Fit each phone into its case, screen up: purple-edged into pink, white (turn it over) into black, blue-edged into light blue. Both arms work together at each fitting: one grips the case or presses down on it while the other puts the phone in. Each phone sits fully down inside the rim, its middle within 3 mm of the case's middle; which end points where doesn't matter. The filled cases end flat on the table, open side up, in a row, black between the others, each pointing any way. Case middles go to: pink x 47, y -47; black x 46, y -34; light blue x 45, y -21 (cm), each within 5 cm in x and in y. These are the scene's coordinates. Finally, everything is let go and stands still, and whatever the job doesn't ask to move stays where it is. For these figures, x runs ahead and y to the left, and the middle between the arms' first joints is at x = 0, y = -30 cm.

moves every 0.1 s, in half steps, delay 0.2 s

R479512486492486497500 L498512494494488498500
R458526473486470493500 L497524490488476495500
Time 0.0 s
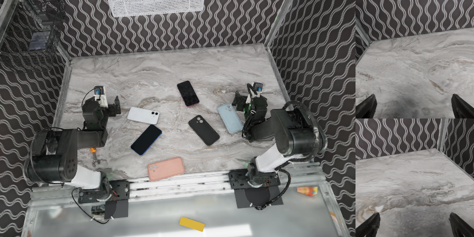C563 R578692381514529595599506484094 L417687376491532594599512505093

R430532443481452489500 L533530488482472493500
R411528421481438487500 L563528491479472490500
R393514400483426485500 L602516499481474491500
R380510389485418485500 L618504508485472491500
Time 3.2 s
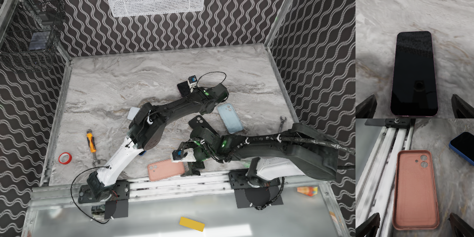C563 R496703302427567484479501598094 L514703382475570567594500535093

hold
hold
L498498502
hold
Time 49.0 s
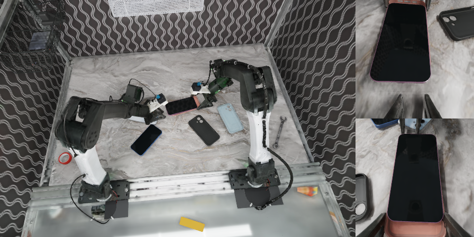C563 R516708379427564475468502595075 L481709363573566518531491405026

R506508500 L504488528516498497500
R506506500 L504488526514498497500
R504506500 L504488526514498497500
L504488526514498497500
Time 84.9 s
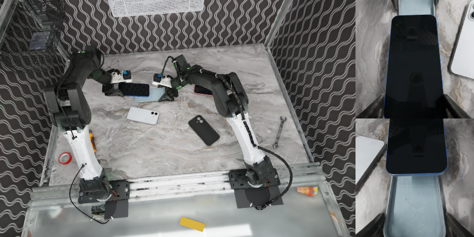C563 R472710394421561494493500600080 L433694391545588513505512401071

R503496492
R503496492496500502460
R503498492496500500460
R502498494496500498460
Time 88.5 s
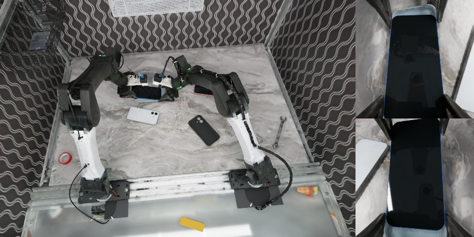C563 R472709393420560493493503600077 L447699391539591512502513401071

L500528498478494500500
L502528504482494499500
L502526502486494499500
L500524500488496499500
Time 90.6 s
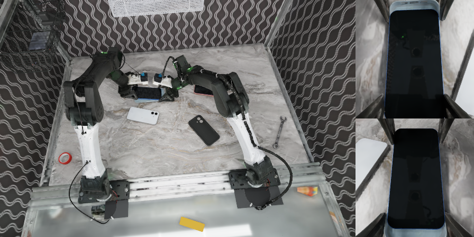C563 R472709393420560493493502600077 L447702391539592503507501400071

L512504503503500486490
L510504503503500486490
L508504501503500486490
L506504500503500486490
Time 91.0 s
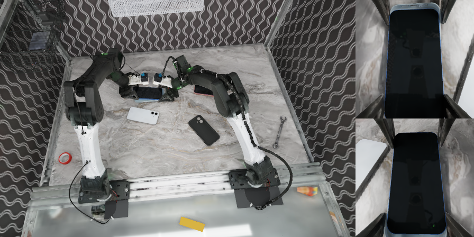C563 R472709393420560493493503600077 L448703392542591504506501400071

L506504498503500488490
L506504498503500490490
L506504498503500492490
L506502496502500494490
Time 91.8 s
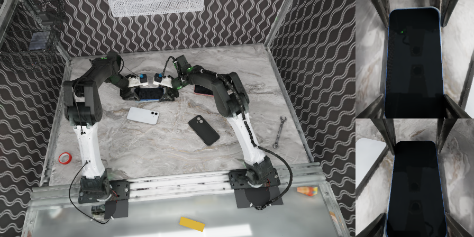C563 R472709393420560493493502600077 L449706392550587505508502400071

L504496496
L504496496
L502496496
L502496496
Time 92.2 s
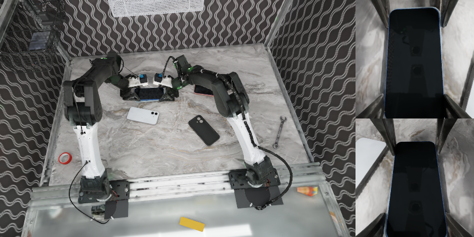C563 R472709393420560493493502600077 L450706392550586506508502400071

L502496496
L502496496
L502496496
L502496496
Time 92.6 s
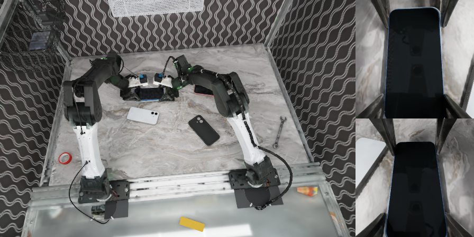C563 R473709393420560493493502600077 L450706392550586506508502400071

L502496496
L500496496
L498496496
L498498496
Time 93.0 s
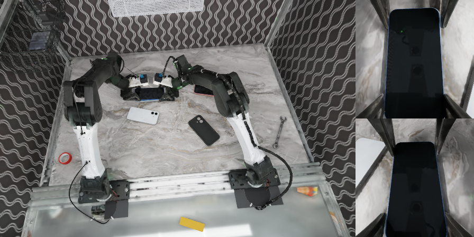C563 R473709393420560493494502600077 L450706392550586506508503400071

L498498496
L498498498498502498490
L500500498
L500500500500504496490
L500502502
L500504502500504494490
L500506500498502494490
L500506500498502494514
L500506500498502494513
L500504500498502494511
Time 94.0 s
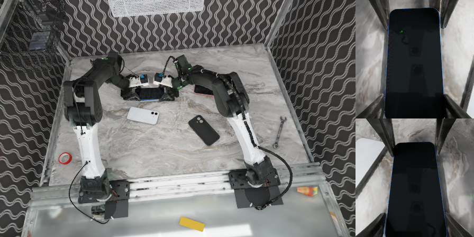C563 R473709393420560493494502600077 L450706392550587506507503400072

L496504506
L493504508
L495504508
L493506508
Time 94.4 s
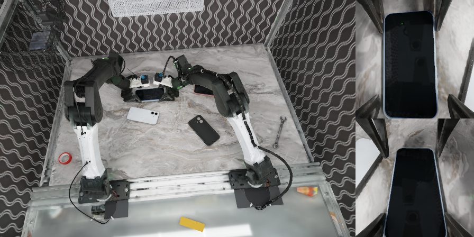C563 R473709393420560493494502600077 L451706390551586504505502400084

L491504507
L494502506
L496498506
hold
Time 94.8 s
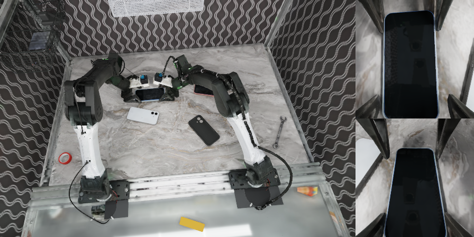C563 R473709393420560493494502600077 L451707391552585504506501400084

hold
hold
hold
hold
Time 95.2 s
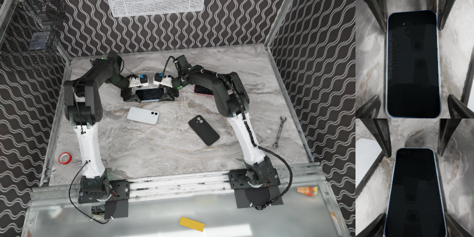C563 R473709393420560493494502600077 L451706391552585505506502400084

R498500500500500500517 L500502498500500502509
R500500500500500500517 L500502498500500502509
R500500500500500500516 L500502498500500502505
hold
hold
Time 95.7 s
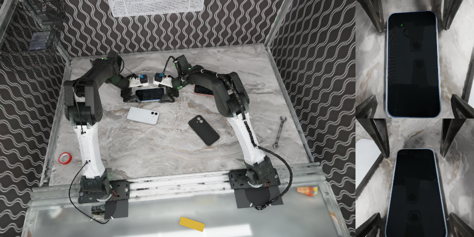C563 R473709393420560493493503600092 L451706391552585505506502400092

hold
R500492502502502500500 L500494500
R500484504 L500488500502500500500
R501464508506508498500 L496470502506500500500
R501444512508512497500 L494452504510498501500
R500424498509524489500 L477434510514494501500
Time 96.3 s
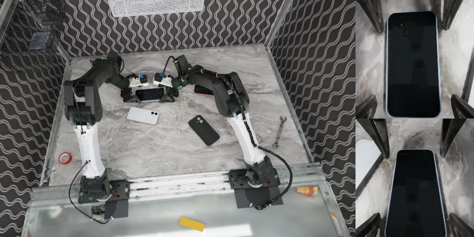C563 R472709393420559493493502600092 L451706391552585505506502400092

R497414482507532480500 L461416515518490501500
R486428439500540470500 L432418521518484501500
R476448412497544462500 L412430524516478501500
R472484390493544459500 L408456519510478501500
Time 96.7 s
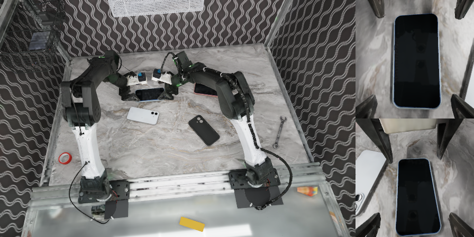C563 R472699391422562501501500600092 L448702393552585509508506401092

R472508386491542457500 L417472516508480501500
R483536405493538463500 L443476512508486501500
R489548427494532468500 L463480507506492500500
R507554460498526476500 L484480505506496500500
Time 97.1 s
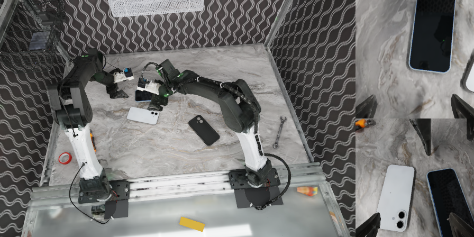C563 R463693371433574508512501599092 L434699395550585517520508402092

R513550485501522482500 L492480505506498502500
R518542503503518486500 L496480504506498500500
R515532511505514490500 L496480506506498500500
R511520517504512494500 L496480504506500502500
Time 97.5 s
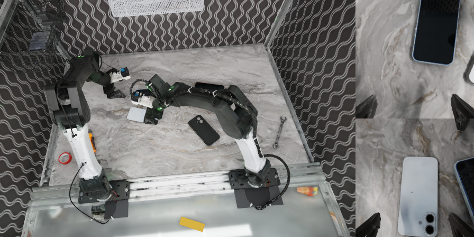C563 R461699360442581508519504598092 L431699396550585519523508403092

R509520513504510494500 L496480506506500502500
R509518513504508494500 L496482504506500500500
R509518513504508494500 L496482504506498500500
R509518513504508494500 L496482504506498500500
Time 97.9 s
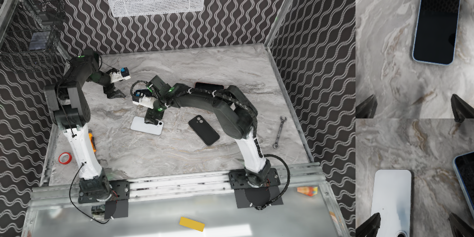C563 R462701361443582510522503598092 L431699396550585519523508403092

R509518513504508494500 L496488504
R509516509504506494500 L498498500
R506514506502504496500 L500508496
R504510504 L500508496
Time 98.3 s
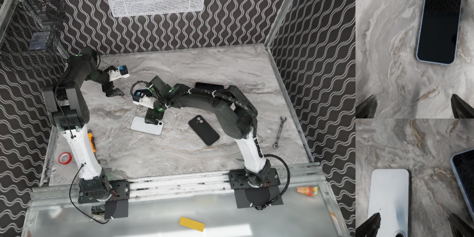C563 R463702362444582512524502597092 L430696397549584522523512403092

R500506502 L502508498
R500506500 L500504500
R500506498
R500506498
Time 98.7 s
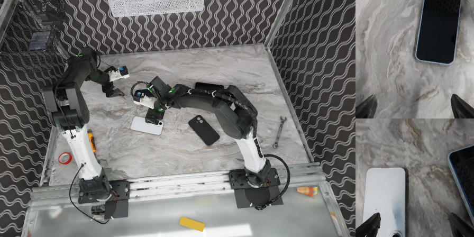C563 R463702362445582514525500597092 L430696396549584522523511403092

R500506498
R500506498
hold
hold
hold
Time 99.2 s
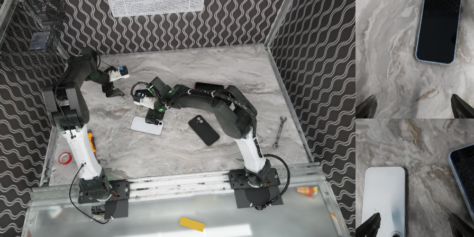C563 R463703362446583514525501597092 L430696396549584522523511403092

hold
R524510472493500481500
R548520443489502461500
R547514427487500457500
R534498424491498459500
R514482445496498474500
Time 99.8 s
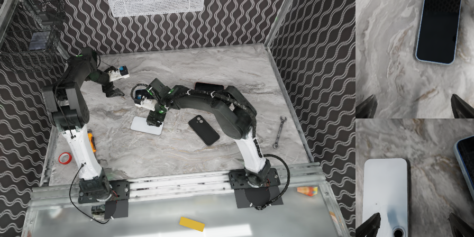C563 R466706359453588511526501597092 L430696396549584522523511403092

R503478462501498484500
R506490478501500490500
R505496488503500492500
R504502494
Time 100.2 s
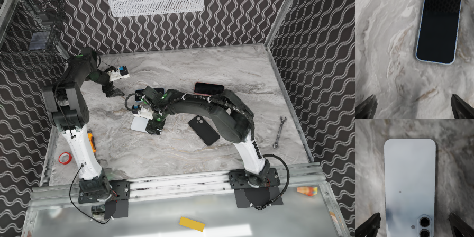C563 R468707350464593507523501597092 L430696396549584522523511403092

R504510494
R507520492500500494500
R511528489499500492500
R511524489498500494500
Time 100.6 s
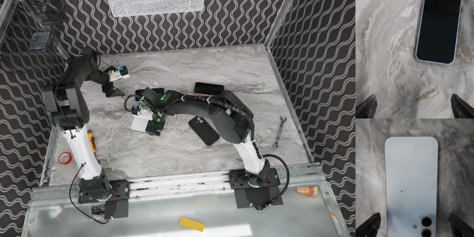C563 R468708349465593508523500597092 L430696396549584522523511403092

R509516491498498494500
R504506494
R502504494
R502502494
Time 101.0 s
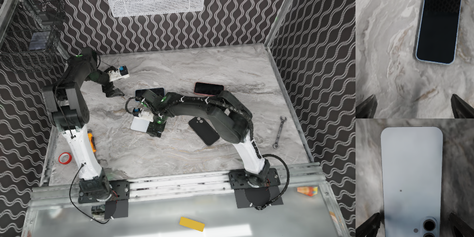C563 R469710349466594508524501597092 L430696396549584522523511403092

R502504494
R502504494
R502502494
R502502494
R502502494
R504502494
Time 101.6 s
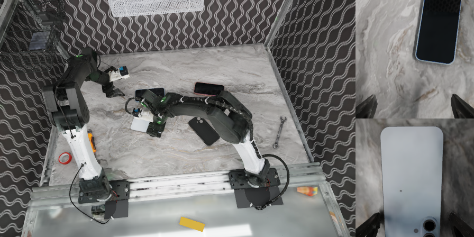C563 R469710349467594508524500597092 L430696396549584521523511403092

R504502496
R504502496
R504502496
R504502496
R504502496
R504502496
R504502496498500500460
R502502496498500500460
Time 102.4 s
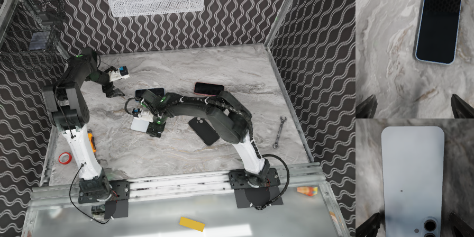C563 R469710348467594508523500597092 L430696396549584521523511403092

R502502496498500500460
R502502498498500500460
R502502498498500500460
R502502498498500500460
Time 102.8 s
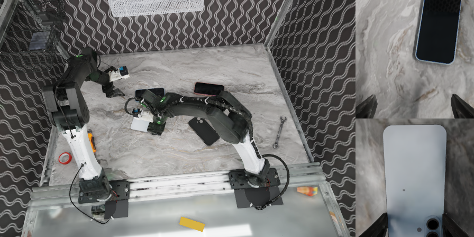C563 R469710348468594508523500597071 L430696396549584521523511403092

R496490502502500506490
R488480503503500512490
R485454509511498521490 L507488509503488492500
R481426517518496529490 L515478519507476482500
R482386525533490537490 L530468500506464468500
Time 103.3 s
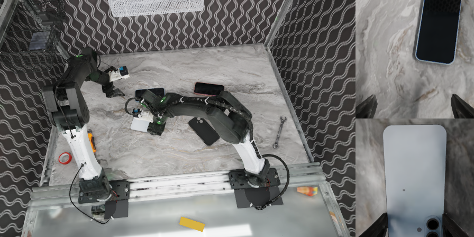C563 R469710348467594508523500597071 L430696396549584522524511403092

R475346538547484545490 L542452477507458460500
R476312550568476555490 L553422456506450448500
R478288561586468562490 L560402452506446438500
R498304558598464559490 L566402447501446430500
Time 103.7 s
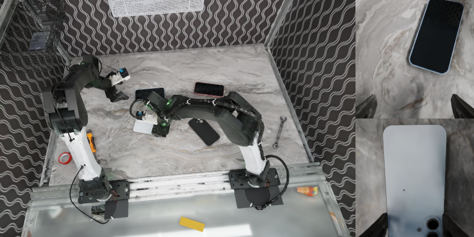C563 R473706345462592510516496599071 L434699391555579526541501409092

R512326555602462554490 L568412443495450423500
R524352554607462550490 L571416439488458421500
R526360554611460550490 L571416435482464418500
R522358550614458554490 L571414435478474418500
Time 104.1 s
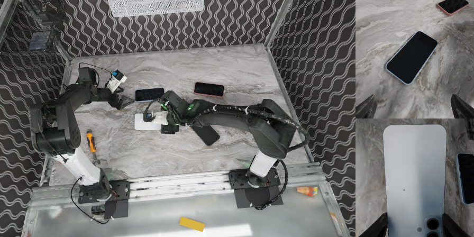C563 R479691345444578526498467594071 L442691378567562539563478426092

R519348545616456559490 L573416431476482420500
R517334539618452563490 L569420429471492424500
R520324534622450565490 L567422427469498428500
R526314532622452563490 L563422426469504434500
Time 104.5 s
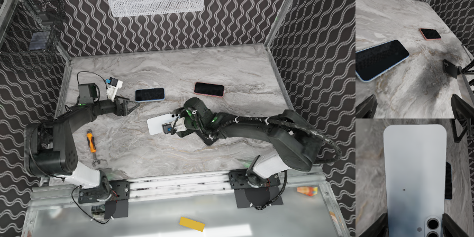C563 R491691346430561537483435574071 L451684365580542543560442445092

R534310527624454561490 L562426422466510437500
R538324527612462554490 L560428422464516443500
R540342523601470547490 L558432422464520447500
R529368518582478536490 L556434424461522453500
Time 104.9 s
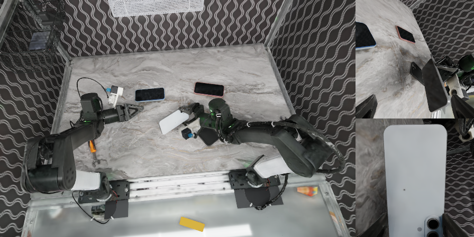C563 R499686350416538539483413547071 L459679354589525538540417461092

R519394513564484529490 L554434422461524459500
R508406507550488524490 L553440430462522465500
R502414506543494521490 L551450435464520471500
R500418504537498519490 L550464449476516478500
